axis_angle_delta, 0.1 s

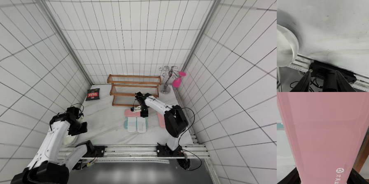R 286 -111 86, 2 0 -100, 100 0 2, 72. L 116 366 121, -4 11 -99, 29 -95 -12, 44. Camera -55 -59 791, 65 0 -76, 0 -100 0

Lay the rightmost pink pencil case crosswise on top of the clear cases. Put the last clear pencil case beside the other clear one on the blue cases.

right position: -0.5 -0.2 -0.8; rotation: -0.15 0.76 0.64 1.6; gripper: 3.1
left position: -1.5 5.7 -0.6; rotation: 0.30 0.10 -0.95 8.2; gripper: 4.3
